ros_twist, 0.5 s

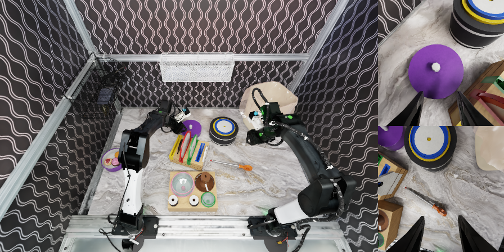R 332 -239 200, 34 16 -93, 27 -96 -7, 52. L 502 103 89, 33 -57 -75, -85 -53 2, 52. Camera -130 56 870, 63 1 -77, 1 -100 -1

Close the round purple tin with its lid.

right_twist: {linear: {x: 0.000, y: 0.000, z: 0.000}, angular: {x: 0.00, y: 0.00, z: 0.00}}
right_gripper: {position: 0.053}
left_twist: {linear: {x: 0.003, y: -0.001, z: -0.010}, angular: {x: 0.00, y: 0.01, z: 0.00}}
left_gripper: {position: 0.051}
